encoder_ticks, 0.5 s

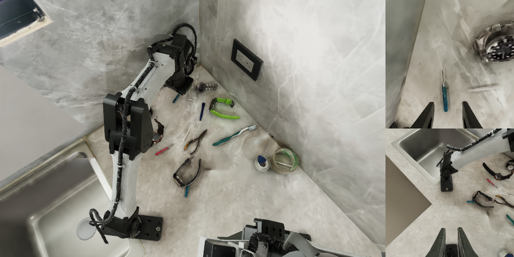R joints 86 49 83 -79 -1 -1, 13 -41 329, 4 70 -71, 100 -6 0, 15. L joints -12 138 124 -64 -3 15, 508 130 52, 21 2 -98, -44 -89 -11, 34. Camera 60 -5 717, 39 9 -92, 10 -99 -6
3022,2606,2988,1151,2041,2042,15,1907,3620,3456,1320,2008,2217,34

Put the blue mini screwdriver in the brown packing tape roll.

3022,2606,2988,1151,2041,2042,16,1909,3622,3439,1361,1984,2195,34
